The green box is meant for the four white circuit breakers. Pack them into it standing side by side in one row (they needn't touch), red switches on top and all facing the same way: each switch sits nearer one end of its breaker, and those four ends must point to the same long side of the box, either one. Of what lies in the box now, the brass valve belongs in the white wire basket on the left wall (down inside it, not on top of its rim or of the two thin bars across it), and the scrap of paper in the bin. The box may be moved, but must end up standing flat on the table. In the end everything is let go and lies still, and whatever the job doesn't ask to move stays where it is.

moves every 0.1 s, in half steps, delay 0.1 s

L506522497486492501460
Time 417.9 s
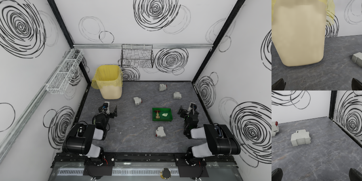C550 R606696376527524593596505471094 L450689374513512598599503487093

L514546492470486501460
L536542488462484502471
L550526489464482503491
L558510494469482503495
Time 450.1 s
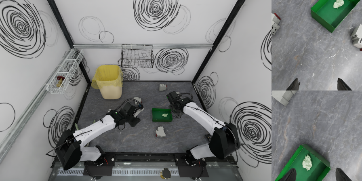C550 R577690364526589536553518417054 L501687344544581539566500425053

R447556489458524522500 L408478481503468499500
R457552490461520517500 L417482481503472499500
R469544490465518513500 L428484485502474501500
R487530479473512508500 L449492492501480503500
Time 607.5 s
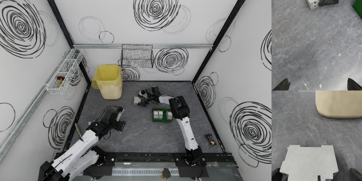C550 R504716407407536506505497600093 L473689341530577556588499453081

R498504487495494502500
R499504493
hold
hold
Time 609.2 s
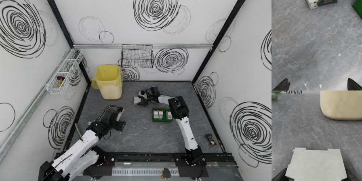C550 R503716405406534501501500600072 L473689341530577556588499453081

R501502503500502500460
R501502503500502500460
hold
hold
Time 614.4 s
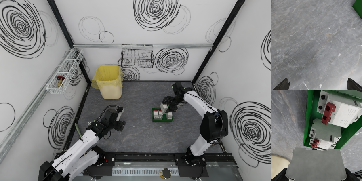C550 R557689369458590509513516402073 L473689341530577556588499453081

R523488488483522490490
R518486492488516493490
R518488492488516493490
R517488489488516493490
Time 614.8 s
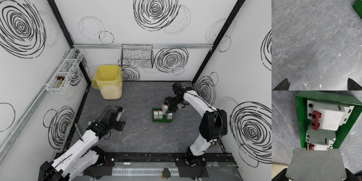C550 R559691369462592506504508400073 L473689341530577556588499453081

R519490490486518492490
R517488491488514493490
R514484492491508495490
R511480492497504498490
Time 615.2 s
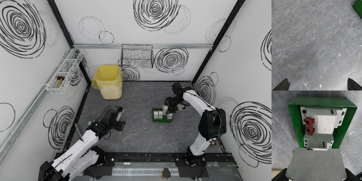C550 R560692368465594504497503400073 L473689341530577556588499453081

R509478491
R508478493
R508478493
R508478493
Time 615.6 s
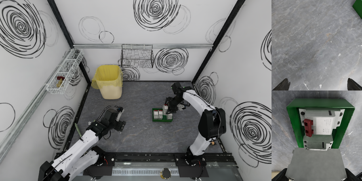C550 R561692368465594503496501400073 L473689341530577556588499453081

R505482496
R503488495
R500490496
R501490498
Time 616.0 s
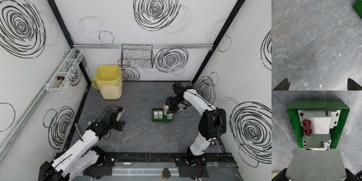C550 R562691367466594502495500400073 L473689341530577556588499453081

R500492500
R499494502
hold
hold
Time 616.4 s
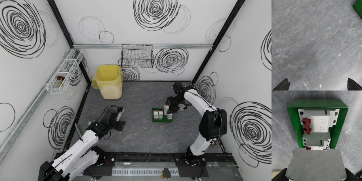C550 R562690367466594503495501400073 L473689341530577556588499453081

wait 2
R502510501
R505518498504498500490
R506528497
R507536495
R505538498
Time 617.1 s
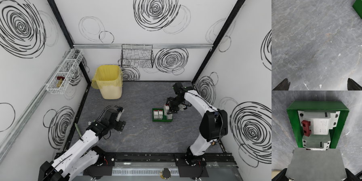C550 R562691366465594503496502400073 L473689341530577556588499453081

R503540502
R501540503
R501542503
R501544503
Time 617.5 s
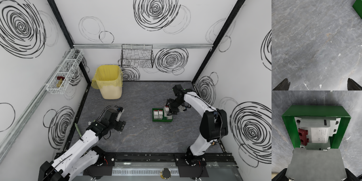C550 R563695366465594504496503400073 L473689341530577556588499453081

R502546501
R500550500
R499552502
R500556500
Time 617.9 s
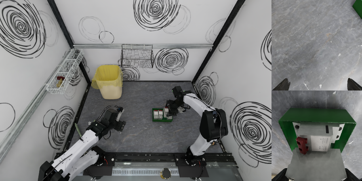C550 R563699366465594505496504400073 L473689341530577556588499453081

R501558498494500499490
R501554494492500498490
R503552495491500500490
R501550494492500498490
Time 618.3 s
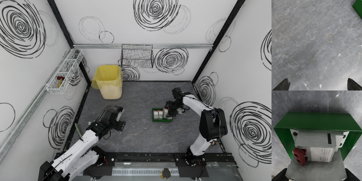C550 R563703367465594506496505400073 L473689341530577556588499453081

R501552494492500498490
R501552494492502498490
R501548494491502500490
R499546493491502500490
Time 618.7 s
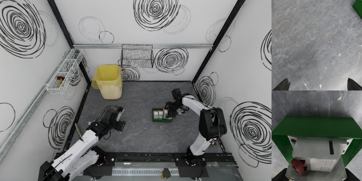C550 R563706367465594506496505400073 L473689341530577556588499453081

R499546493489500499490
R500544491489502499490
R500540491489502499490
R501536489491502500490
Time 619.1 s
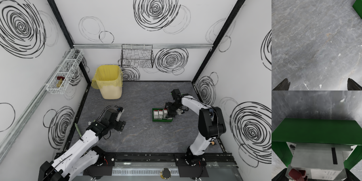C550 R563708367465594506496505400073 L473689341530577556588499453081

R501534489491500500490
R501534489491502500490
R501532489489502499490
R501530489492502498490
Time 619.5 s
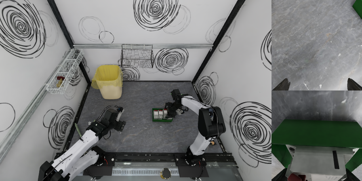C550 R563709367465594505496504400073 L473689341530577556588499453081

R502518492
R500506496
hold
hold
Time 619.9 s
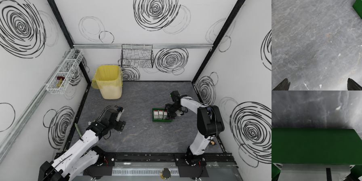C550 R563712366466594502496501400073 L473689341530577556588499453081

hold
hold
R500498500500500500514
R500498500500500500509
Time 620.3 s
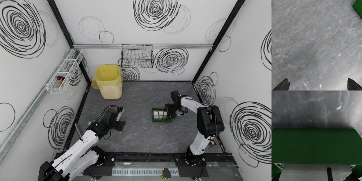C550 R563712366466594502496501400073 L473689341530577556588499453081

R500498500500498500508
hold
hold
hold
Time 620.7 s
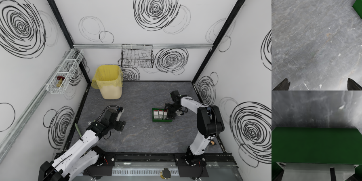C550 R563712367466594503496502400081 L473689341530577556588499453081

hold
R506474481491498500500
R512448466483498497500
R519410474494496499500
R528382483507494499500
R544390474516494500500
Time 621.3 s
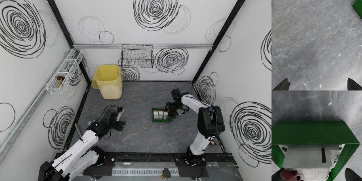C550 R564705365466594500496498400081 L473689341530577556588499453081

R555414459517494498500
R559446444513494498500
R555470439506494497500
R544486446504494497500
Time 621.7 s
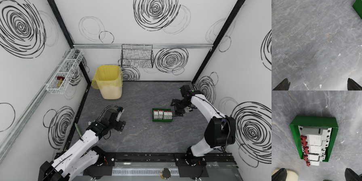C550 R572689362466593511496510401081 L473689341530577556588499453081

R535490458503496499500
R530492466504496500500
R525492472504498500500
R521492475
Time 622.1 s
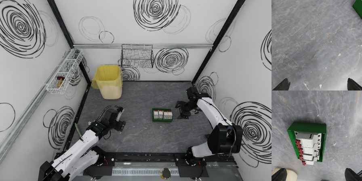C550 R579687357467593513496512401081 L473689341530577556588499453081

R514494478504498500500
R513496480
R510498483
R511498484503498499500
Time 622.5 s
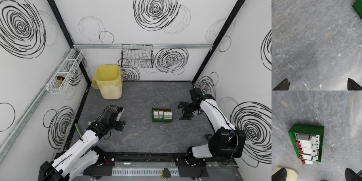C550 R581685354467593515496515401081 L473689341530577556588499453081

R511498484
R509498484504500500500
R505500487
R501504489
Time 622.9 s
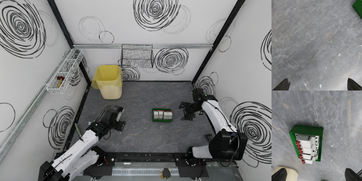C550 R583684353468593517495516401081 L473689341530577556588499453081

R501504494
R501506494
R500504496
hold
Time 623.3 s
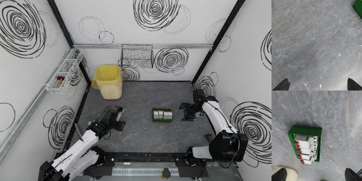C550 R583685352468593516495516401081 L473689341530577556588499453081

hold
hold
hold
hold
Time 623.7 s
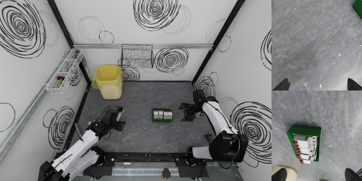C550 R583684352467593517496516401081 L473689341530577556588499453081

hold
hold
hold
hold
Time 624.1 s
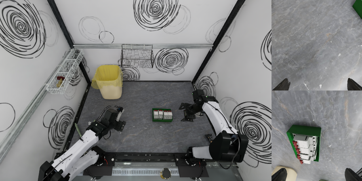C550 R583685352467593517496516401081 L473689341530577556588499453081

hold
hold
hold
hold
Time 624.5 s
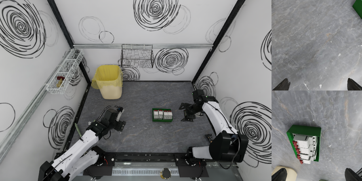C550 R583685352467593517496516401081 L473689341530577556588499453081

hold
hold
